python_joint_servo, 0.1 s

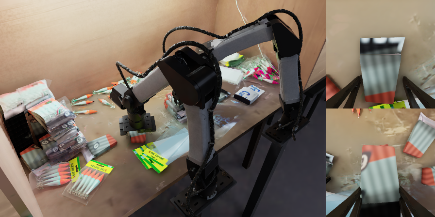R joints 47 111 83 -48 15 45, 315 44 79, 35 -1 -94, 0 -100 1, 65. L joints 11 99 52 -29 12 38, 334 255 17, 28 -17 -95, -48 -88 1, 87. Camera -257 588 705, 61 -47 -65, -61 -79 -1
right.servo_j([0.820, 1.933, 1.444, -0.840, 0.270, 0.793])
right.gripper.move(0.065)
left.servo_j([0.187, 1.732, 0.911, -0.501, 0.217, 0.659])
left.gripper.move(0.087)

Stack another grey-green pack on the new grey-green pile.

right.servo_j([0.810, 1.963, 1.464, -0.834, 0.258, 0.786])
right.gripper.move(0.055)
left.servo_j([0.181, 1.739, 0.917, -0.485, 0.211, 0.654])
left.gripper.move(0.088)
